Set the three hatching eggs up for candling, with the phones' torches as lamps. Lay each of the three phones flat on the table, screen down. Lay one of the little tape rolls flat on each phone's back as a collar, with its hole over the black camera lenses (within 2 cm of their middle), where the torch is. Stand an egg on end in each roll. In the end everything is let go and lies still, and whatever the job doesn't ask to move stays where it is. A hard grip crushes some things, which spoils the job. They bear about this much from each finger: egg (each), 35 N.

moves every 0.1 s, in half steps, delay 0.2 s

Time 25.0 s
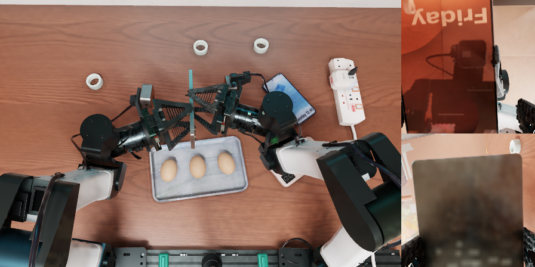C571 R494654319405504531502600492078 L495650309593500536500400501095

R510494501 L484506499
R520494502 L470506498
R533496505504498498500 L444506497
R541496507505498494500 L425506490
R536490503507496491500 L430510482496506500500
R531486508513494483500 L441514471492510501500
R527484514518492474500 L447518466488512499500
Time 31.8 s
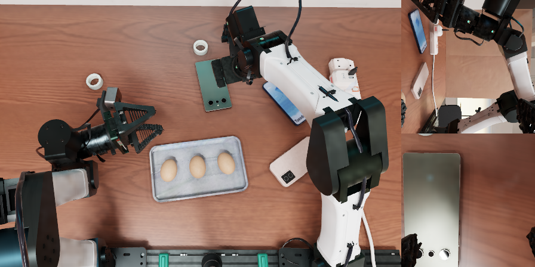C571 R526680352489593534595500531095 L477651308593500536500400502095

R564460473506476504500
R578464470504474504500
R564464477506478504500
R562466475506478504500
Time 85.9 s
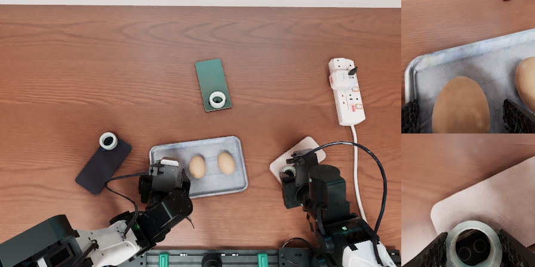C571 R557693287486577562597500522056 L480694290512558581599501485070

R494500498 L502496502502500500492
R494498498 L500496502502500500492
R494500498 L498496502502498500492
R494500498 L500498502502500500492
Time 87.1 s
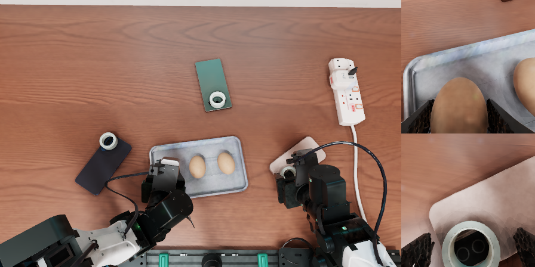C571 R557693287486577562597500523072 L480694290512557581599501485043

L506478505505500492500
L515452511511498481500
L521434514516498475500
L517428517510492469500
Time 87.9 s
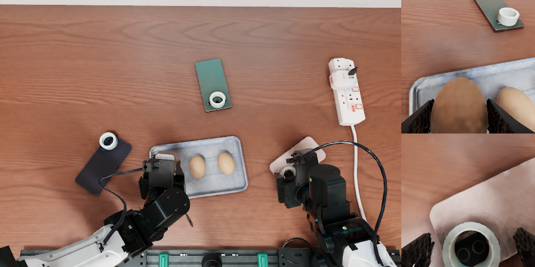C571 R557692287486577562597500523072 L481681293513553584599487492043

L487472515472476456500
L487476513470476454500
L489480511468476456500
L491480511468478454500
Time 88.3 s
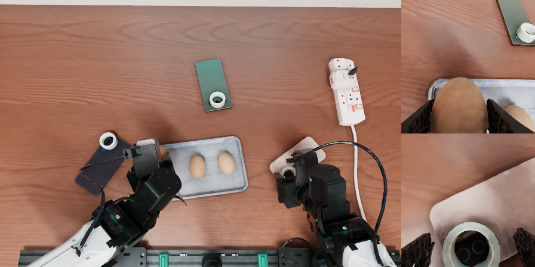C571 R557692287486577562597500523072 L474678296507564576596474513043

L491480513470478454500
L491480511470478456500
L493482511468480456500
L491484511469480458500
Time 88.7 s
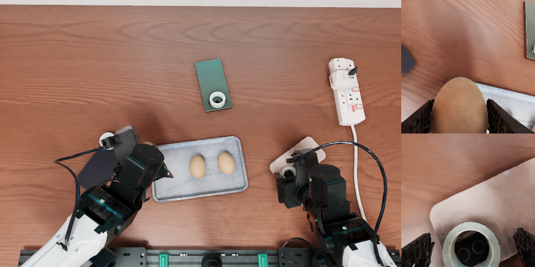C571 R557692287486577562597500523072 L467676298506575566586463535043

L491486511469480458500
L493486511469480458500
L491486513469480458500
R498492504506500502500 L491486515471480458500
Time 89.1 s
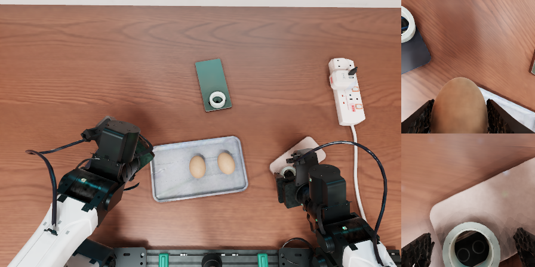C571 R557692287486577562597500523072 L461674300509585552572458556043

R497482508510500503500 L491486515471478458500
R495462518520500504500 L491484515471478458500
R494446525529500508500 L489484515473478458500
R488430525533502507500 L487482517473478458500
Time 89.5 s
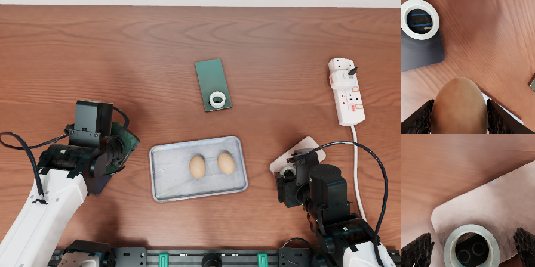C571 R556690288485574565597500523072 L455673301515592537555461574043

R482424522533502507500 L487484517473476458500
R463428509525504506500 L490484521475476460500
R452434502517510507500 L489484519477476462500
R468452501509516507500 L497486516485484469500
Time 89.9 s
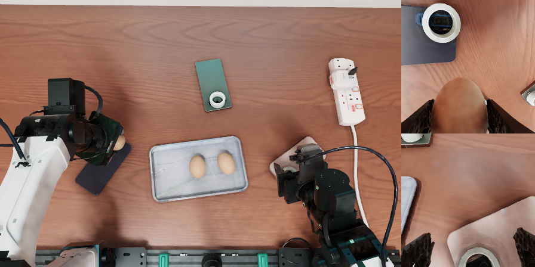C571 R552678291479561577596499527072 L449672303525594523536469588043

R472460500506524505500 L497486516488484471500
R461470493502526504500 L497488512483484469500
R453472490502526504500 L491488515483482469500
R453472494504530506500 L491490517484482471500
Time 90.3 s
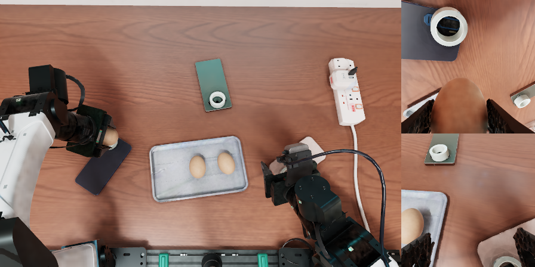C571 R540671289477559577596499530072 L446671305533593516524475594043

R452470496507532507500 L493488517484482471500
R446470496509530509500 L491490517484480471500
R468474501509528509500 L497492514490486477500
R466486505511526509500 L495494514488484475500
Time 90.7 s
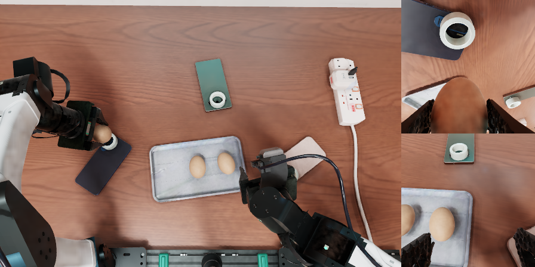C571 R528668286481561577597498525072 L442671307541591509513485598043

R460498505509522507500 L495492514486482473500
R452502504509518507500 L491496517484480473500
R469514509506516505500 L495504514488482475500
R481514514509514507500 L501510514492486479500
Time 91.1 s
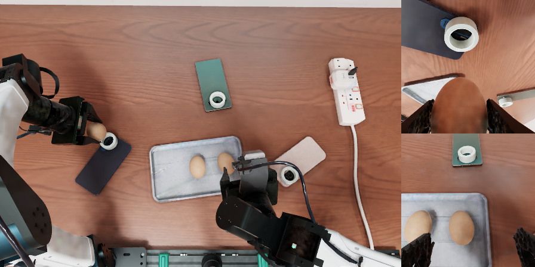C571 R520670285487561578598497519072 L439671308547588504504494600043

R491518513506510504500 L505510510492488481500
R497518510506508502500 L507508509495490482500
R499516508504508500500 L507506509497490484500
R504512506504506500500 L507502507497490486500
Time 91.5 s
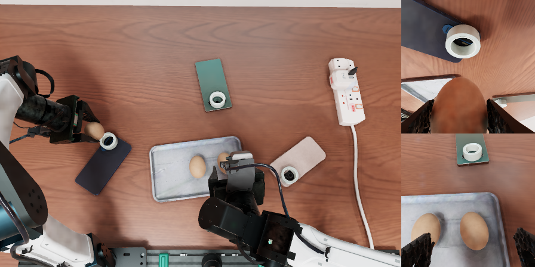C571 R516673287488559580599499515072 L437674309551586501500499600043

R507512507504506500500 L509504507499492486500
R507510507504506502500 L509508507499492488500
R511520507504506498500 L511512507499494488500
R513522507504504498500 L510516505499494488500
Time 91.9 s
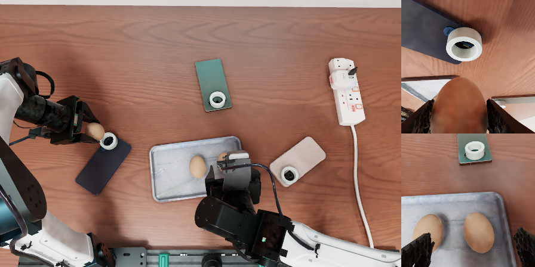C571 R515674287488559580599500515072 L437675309552585500498501600043

R516520505502504496500 L512512503499494488500
R522518502501506492500 L512508499499494488500
R524518500501504492500 L514506497497494486500
R522516500502504494500 L514506497497494486500
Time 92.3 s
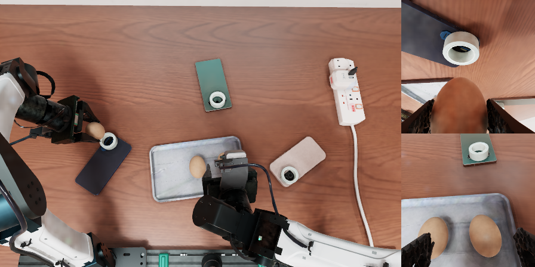C571 R513675288487558580599502515072 L437676310552585501498500600043

R522514500502504494500 L514506497499494486500
R522514500502504494500 L514506499499494488500
R520510500502504494500 L512506495497496490500
R514504503 L509506493495496492500
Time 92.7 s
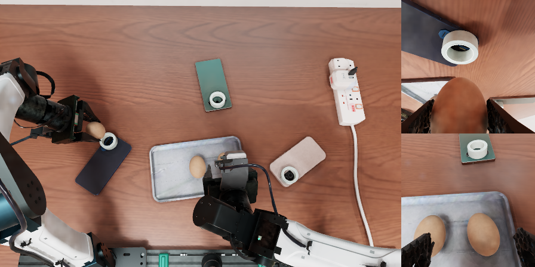C571 R514676288488559580599500514072 L437676310554584502497499600043

R508502501 L506504496
R504500502 L504502498
hold
hold
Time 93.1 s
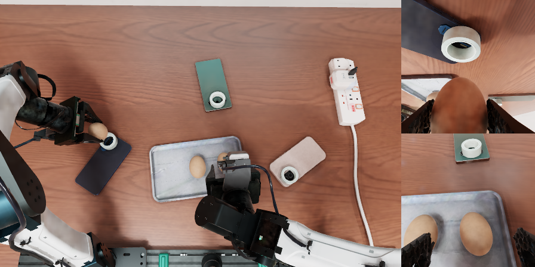C571 R516677288490558581599499513072 L439677310557582502495501600043

hold
R502504500500494500500
R504506502498486500500
R504512504498470500500 L500508500
R498510504496456500500 L502516500
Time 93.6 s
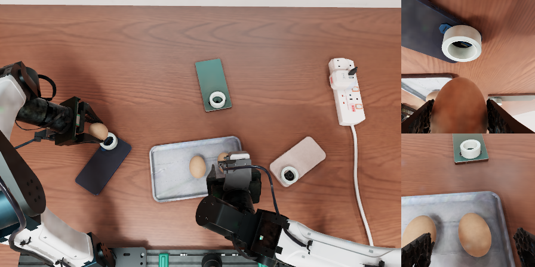C571 R517678289490558581599498514072 L439677309557582502494501600043

R491526509496452496500 L504530500
R479542512498452494500 L506540500
R476538502495462492500 L508530497
R481548493491472489500 L508524495
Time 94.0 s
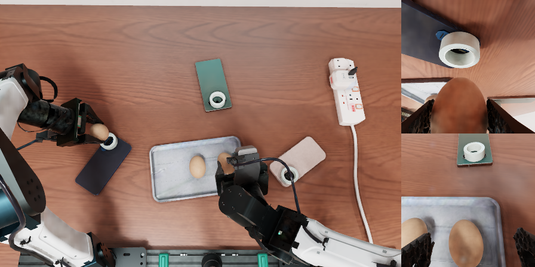C571 R518679293476554581596503527072 L439681310556583503494500600043

R478538498494480496500 L504518500
R482538501496486498500 L504520500
R486536499496488498500 L504518498
R488528497496490498500 L506514498
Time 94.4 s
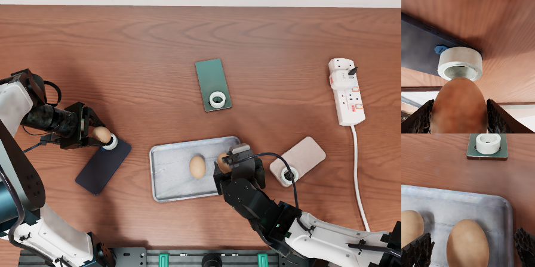C571 R517687294472557577594499535072 L439685310556583503493501600043

R488518497496492500500 L506510498
R488514497496492502500 L504510500
R488514497498494504500 L504510500
R490520497498494502500 L504512500
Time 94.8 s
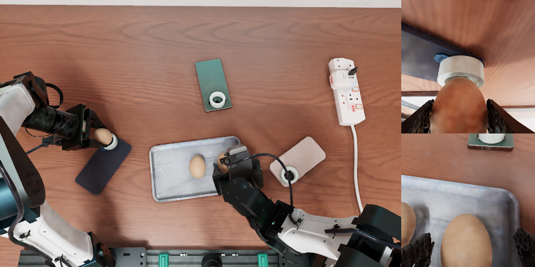C571 R517690295471558576593498537072 L439686309556582503493501600043

R492522495496494500500 L504512498
R492514495496494500500 L504508498
R490504497498494502500 L504506498
R488500497498494504500 L504508498
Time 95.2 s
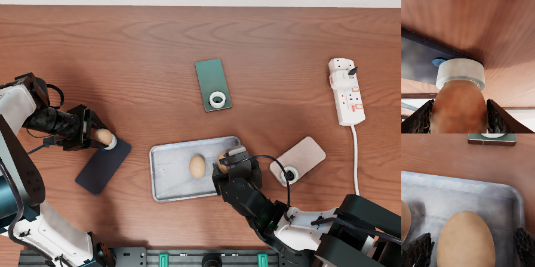C571 R517693295472558576593497537072 L439687310557582503493501600043

R490500497498494504500 L504508498
R490500497498494502500 L504508498
R490500497498494502500 L502506498
R490500497498494502500 L502506496
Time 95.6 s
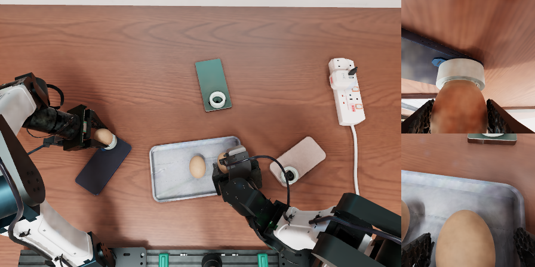C571 R517693295471558576593498537072 L439687310557582503493501600043

R492500499 L502506498
R494500498 L502506496
L502506496
L502506496
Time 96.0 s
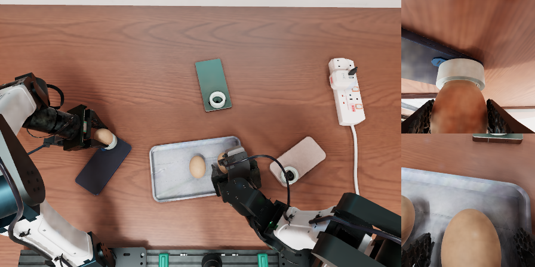C571 R516694294469558575592499539072 L439687310557582503493501600043

L502506496
L500506496
R500498500500500500495 L500506496498502500540
R500498500500500500495 L500506496498502502540
R500498500500500500492 L500498498500502502533
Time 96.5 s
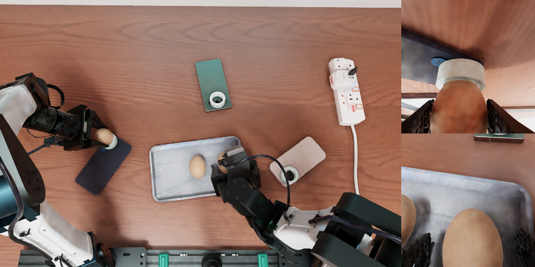C571 R516694294469558575592499539070 L439689310557582502494501600062

R500498500500500500492 L496486506506502502514
R500498500500500500492 L495486508506500502506
R500498500500500500492 L495486510506500502500
R498498502500500500492 L495486510506500502500
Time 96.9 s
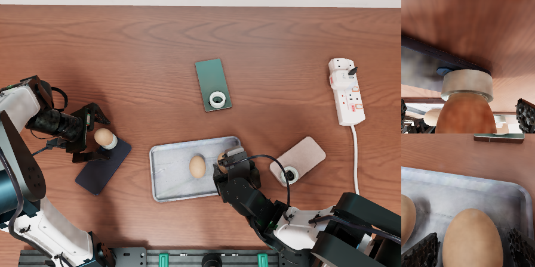C571 R516694294469558575592499539058 L440690308557582500494504600095

R498498502500500502492 L495486510506500502500
R498496502500500502492 L497486510506500502500
R498496502500500502492 L497488508506500502500
R498496502500502502492 L497490508
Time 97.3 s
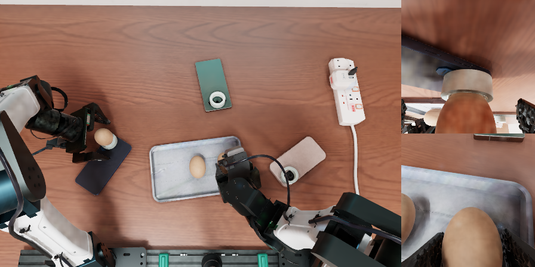C571 R516694294469559574592499540046 L440690308557582500494503600095

R498496502502502502492 L498494506
R498496502502502502495 L498496506
R498496502502500500495 L500498504
R496486504504500504506
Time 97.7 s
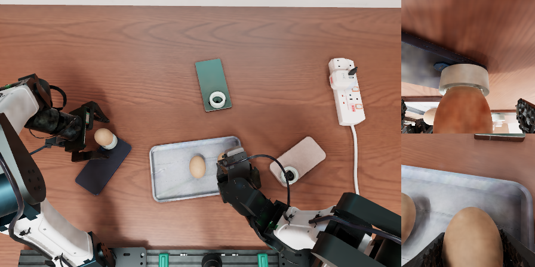C571 R516694294469559574592499540043 L439689309556583502495502600095

R493474507507500507500
R485450511511502515500
R481430516514502521500
R487426513508506523500
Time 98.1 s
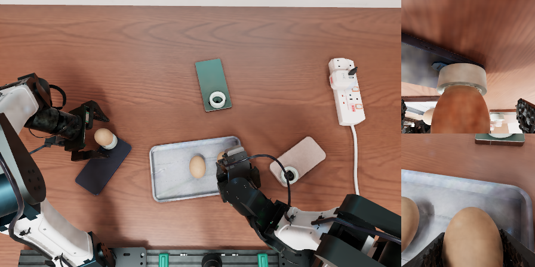C571 R515691295467556576592501540043 L439689309556583502495501600095

R493430511500510524500
R503442508486520525500 L500490504504500500500
R508452505476526528500 L498484506506500502500
R514458505469530533500 L495464508512500503500
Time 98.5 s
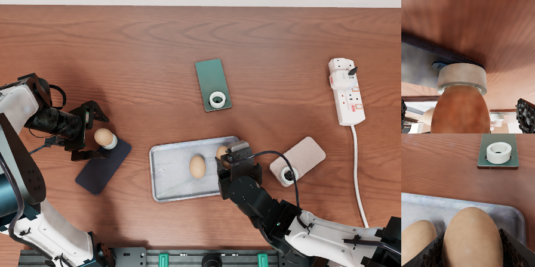C571 R515681295466554577593507536043 L439688309556583502495501600095

R516462503467532537500 L493448511516500505500
R518466501465534537500 L486436505514502505500
R516470499465532537500 L480430498510502503500
R516472499465532535500 L479434492506508504500
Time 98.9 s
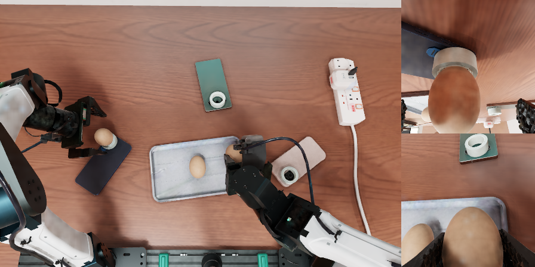C571 R521678294473566571596520517043 L439681311554584508496493600095

R516472499463532535500 L485438489504514504500
R516474497463532535500 L509452489506528505500
R516476497463532535500 L525464488507538509500
R514478495463530533500 L543480484505546512500
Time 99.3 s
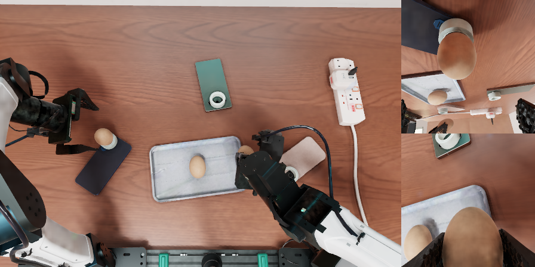C571 R528675293478577560594532494043 L437669310554584508501490600095

R514478495462530531500 L559490483505552514500
R514478495464528531500 L563498483505554514500
R516480495464528531500 L561500481503552514500
R515482493462528531500 L559504481503552514500
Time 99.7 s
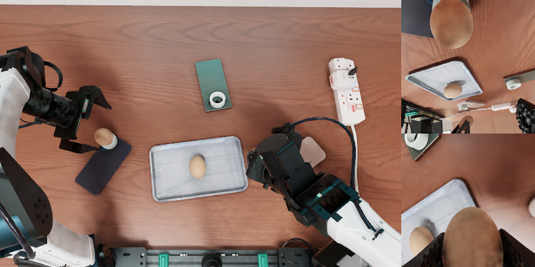C571 R534674292478586546587538469043 L448666308551586497527487596095

R513482493462528531500 L559506483503552514500
R513486493462526529500 L559506483503552514495
R515488493460526529500 L559508483503550514495
R515490493460526529500 L557514483503550514492
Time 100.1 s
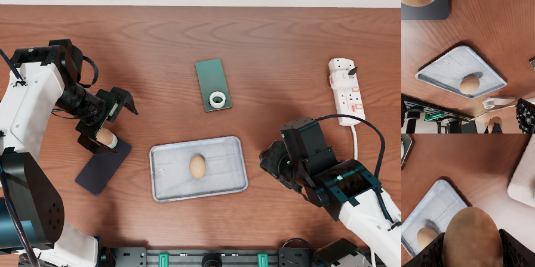C571 R541672290476591532575539447043 L460666305545588486553486584093

R514488495462526529500 L557518483501550514492
R514488495462526529500 L557520485499550516492
R516488497462526527500 L557526485497550516492
R518488497462526527500 L555532486497550516492
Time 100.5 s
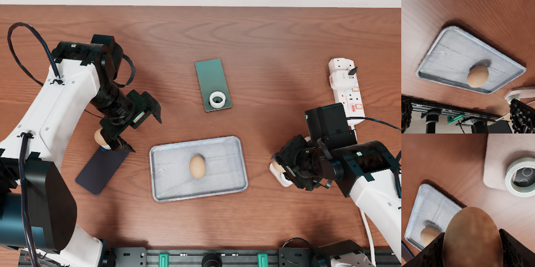C571 R547671288470594516560532427043 L472665303536591480575485565082

R518488499464526527500 L553534486497550518492
R518488499464526529500 L553534486497550518493
R520490500466524529500 L553534488497550518500
R520494500466524527500 L551538488497550518500
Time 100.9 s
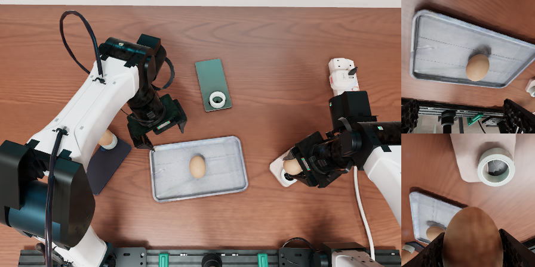C571 R553670286461592501543519412043 L485667301525593474590488542070

R516496503472520524500 L545538490499548518500
R508498505480514520500 L527536492497536516500
R503506508487510517500 L515540493497526514500
R498512506489506515500 L509544493497520514500
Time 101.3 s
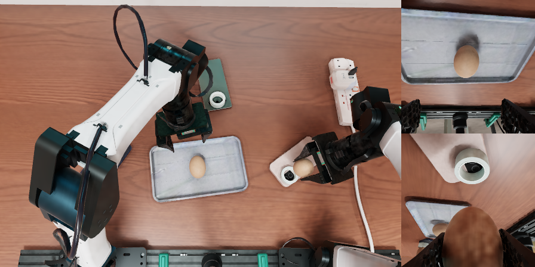C571 R558670285452587490529505404043 L495669298514595471598491518069

R498516504489506513500 L508544495497518514500
R498516504491506511500 L510544495497516512500
R496512504493504509500 L506540500497514510500
R494514502495502508500 L500538500497510510500
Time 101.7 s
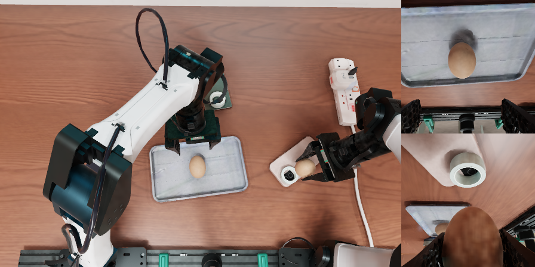C571 R559672285448584487525501403043 L498672296509595469599494509069

R494518502497502508500 L498540500497508510500
R494520500497502508500 L498542500497506510500
R492524497495502508500 L496544496495506510500
R491522491493502509500 L493542493493504513500
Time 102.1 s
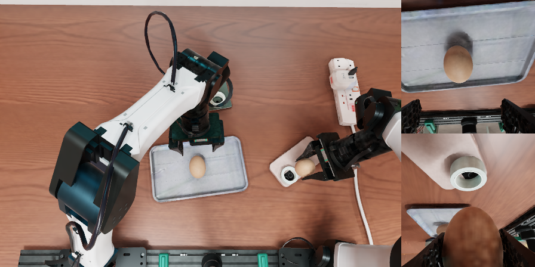C571 R559674287447584488524501403043 L499674297508595470600494506069

R491516491493502507500 L489538491493504513500
R491510493493500507500 L487536491493504513500
R491510493493500507500 L487534493493502513500
R492510495495500506500 L487534493493502511500
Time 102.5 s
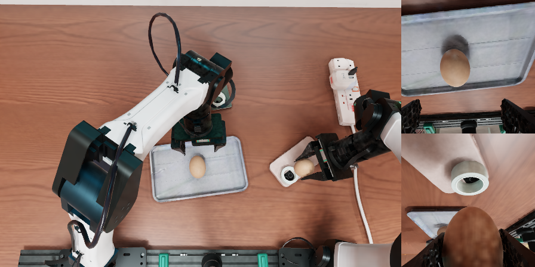C571 R559675286447584487524501403043 L500675297507595471600494505069

R492508497496500506500 L487534493493502511500
R492506495496500506500 L489530491493502511500
R494504495 L489520491495502508500
R496504496 L493510493
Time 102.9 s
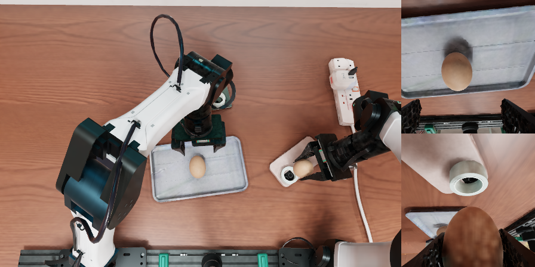C571 R558676286445583486524499403043 L499678297504595469600497504069

L496504496
hold
hold
hold
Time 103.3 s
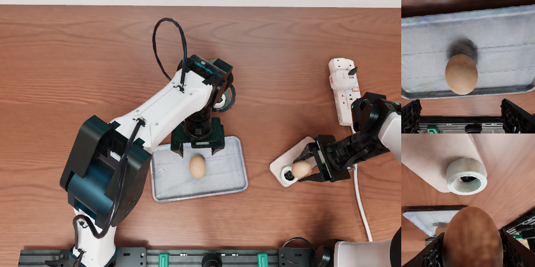C571 R558676285444582485524499403043 L499679296502595468600499504069

hold
R496506500 L502510496500496500500
R492512501 L501522490498494500500
R490522501498498500500 L500536480496490500500
R488526499 L502542476496488502500
R488524497 L502536476496488502500
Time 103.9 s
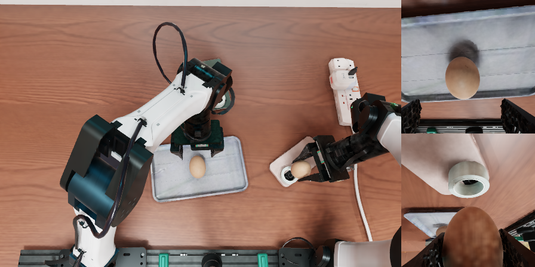C571 R558678286444582487524501403043 L498683295502595468600499504069

R490522497 L504528480496490500500
R494520498 L505524484496492500500
R494518496 L507520485496492498500
R494514496 L507518485496492498500
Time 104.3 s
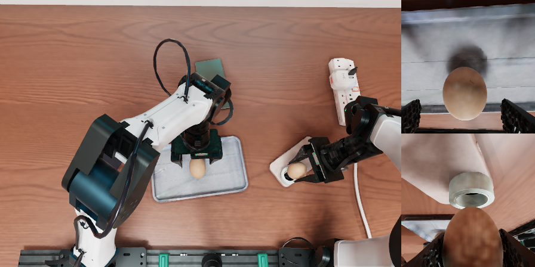C571 R557683286444582486525501403043 L498689292501595467600501507069

R496512496 L507516487496494498500
R496510498 L507512489496494498500
R496510498 L507512489496494498500
R496510498 L507512489496494498500
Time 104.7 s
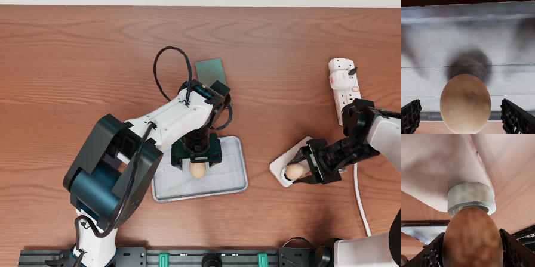C571 R557685286444582486525500403043 L498692290501595467600502508069

R496512498 L507514487496494498500
R498510498 L507510489496496498500
R500506498 L505504492496496498500
R500506498 L506500496498496496500
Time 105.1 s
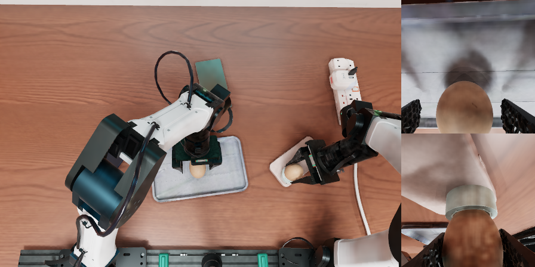C571 R556686286443581486525501403043 L498695289500594467600502508069

R500506498 L506498496498494496500
R500506498 L506498496498494496500
R500506498 L508496497498494496500
R500506498 L506496500
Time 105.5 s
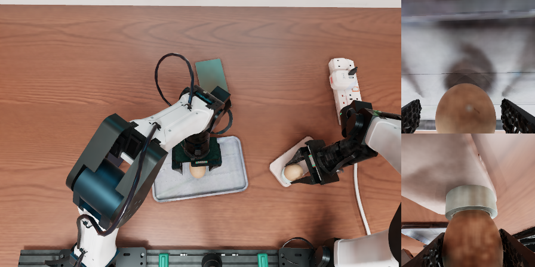C571 R556686286443581486525501403043 L498695289501594467600502508069

R502506498 L504496500
R502506498 L504496502
R502506498 L502496502
R502504498 L500496502
